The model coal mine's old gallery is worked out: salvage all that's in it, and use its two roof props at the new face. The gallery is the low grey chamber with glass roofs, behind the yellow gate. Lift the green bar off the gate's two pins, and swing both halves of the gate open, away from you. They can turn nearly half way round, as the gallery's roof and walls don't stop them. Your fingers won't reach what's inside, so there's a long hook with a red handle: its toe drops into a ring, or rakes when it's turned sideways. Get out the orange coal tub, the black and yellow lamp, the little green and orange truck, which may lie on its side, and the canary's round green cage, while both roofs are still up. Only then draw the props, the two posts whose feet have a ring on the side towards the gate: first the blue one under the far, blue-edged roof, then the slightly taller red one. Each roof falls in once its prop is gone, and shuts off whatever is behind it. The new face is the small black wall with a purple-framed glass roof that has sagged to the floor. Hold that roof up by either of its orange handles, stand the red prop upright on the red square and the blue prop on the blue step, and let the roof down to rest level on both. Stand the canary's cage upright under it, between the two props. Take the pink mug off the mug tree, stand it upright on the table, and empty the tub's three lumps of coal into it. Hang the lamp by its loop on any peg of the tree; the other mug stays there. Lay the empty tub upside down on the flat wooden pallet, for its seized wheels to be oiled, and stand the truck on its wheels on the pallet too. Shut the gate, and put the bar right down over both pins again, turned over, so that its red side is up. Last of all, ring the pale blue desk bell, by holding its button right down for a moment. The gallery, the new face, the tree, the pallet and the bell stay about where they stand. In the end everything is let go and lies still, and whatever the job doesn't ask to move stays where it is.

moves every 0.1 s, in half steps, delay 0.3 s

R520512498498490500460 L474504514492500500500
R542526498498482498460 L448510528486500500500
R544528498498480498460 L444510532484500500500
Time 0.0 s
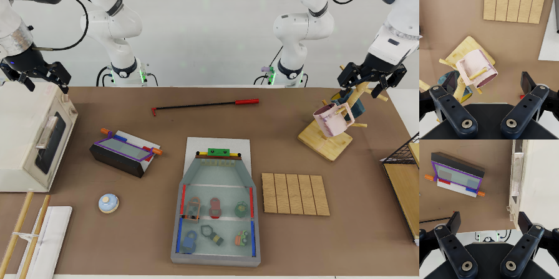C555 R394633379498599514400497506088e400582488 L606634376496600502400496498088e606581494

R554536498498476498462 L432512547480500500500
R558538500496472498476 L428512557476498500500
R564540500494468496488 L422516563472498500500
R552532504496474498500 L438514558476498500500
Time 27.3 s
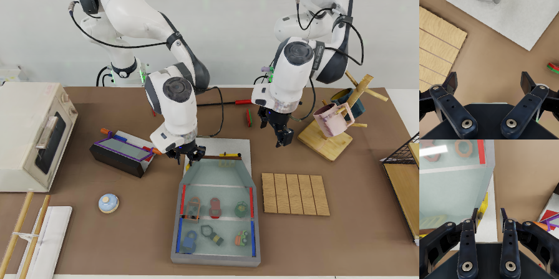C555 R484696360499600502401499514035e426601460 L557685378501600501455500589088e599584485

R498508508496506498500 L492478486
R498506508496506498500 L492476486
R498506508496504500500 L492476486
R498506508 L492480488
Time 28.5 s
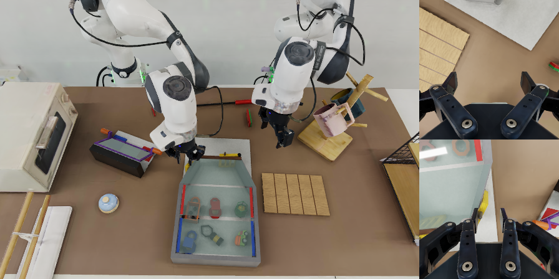C555 R483697361499600501401499516035e426600461 L556684377501600501456500590088e600584484

L494492496
L494492496
L494492496
L494492496
L494492496
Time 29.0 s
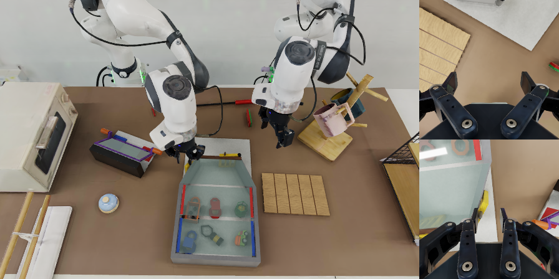C555 R483697361499600500401499516035e426600462 L556684377501600500456500590088e600585484

L494492496
L498494498
hold
hold
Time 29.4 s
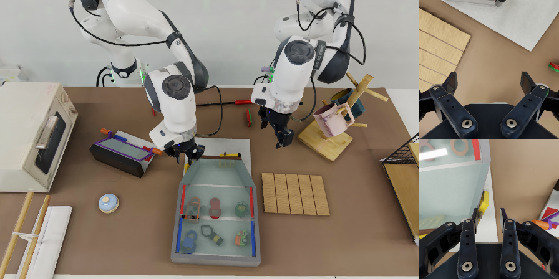C555 R483697361499600500401499517035e426599462 L556683376501600500457500590088e600585484

hold
hold
hold
R506490496
R510480494
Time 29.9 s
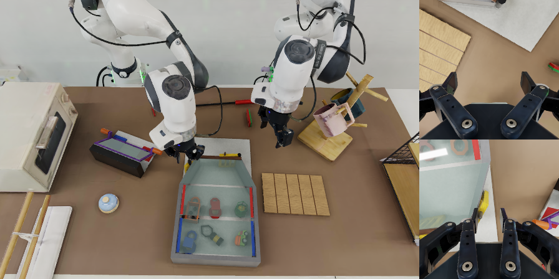C555 R483697361499600500401499517035e426599462 L556683376500600500457500590088e600585483

R512450496
R510424496
R506412498
R488420520502504500500
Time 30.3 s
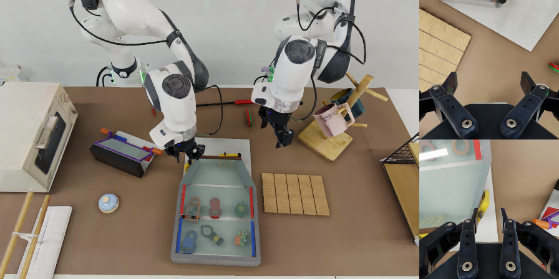C555 R484695361500600499401500517035e426599463 L556683376500600500457500590088e600585483

R470436542504506500500
R456452560504508500500
R443466576504508502500
R435474588504508502500
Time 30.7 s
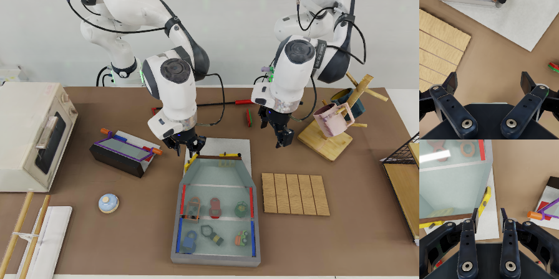C555 R484683362501600499402501518035e424595467 L556683376500600500457500590088e600585483

R433478592502508502500
R447484574502506500500
R447486570500506500500
R447486570498508500500
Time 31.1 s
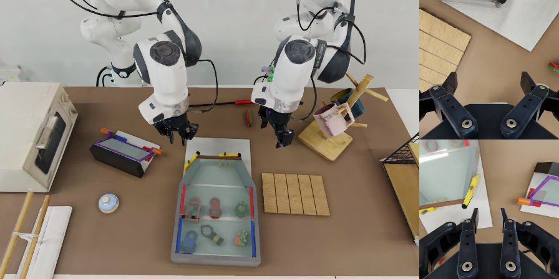C555 R476679372500600501402499522035e419589475 L556683376500600500457500590088e600585483

R443484574498508500500
R454486560498506500500
R450482564498506500500
R448480566498508500500
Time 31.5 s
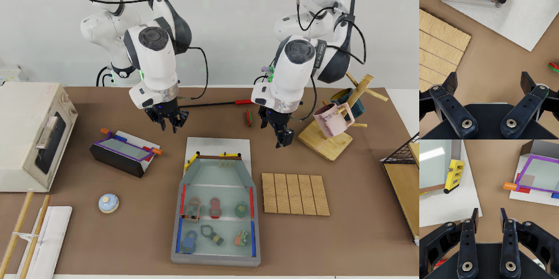C555 R469677383499600501403499525035e413584485 L556683376500600500457500590088e600585483

R443480568496508500500
R452482558496506500500
R456482552496506500500
R462484544496504500500
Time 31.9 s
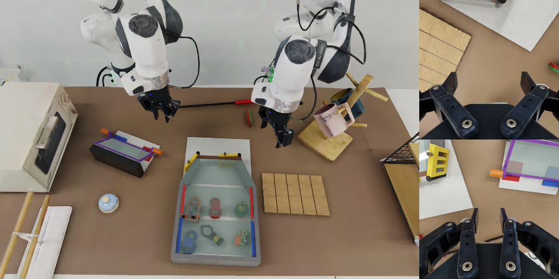C555 R462674393499600502404499529035e407581495 L556683376500600500457500590088e600585483

R466486536496504500500
R470486530
R474488524496504500500
R478488518
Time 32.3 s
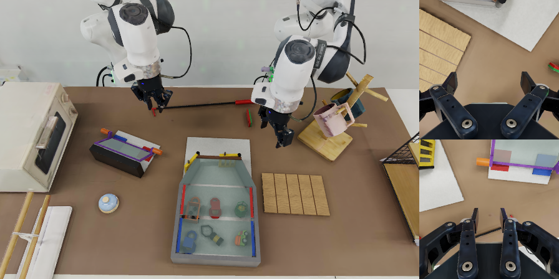C555 R457673401500600502405499531035e402580503 L556683376500600500457500590088e600585483

R480488514
R482488510
R482488510
R482486508498502502500
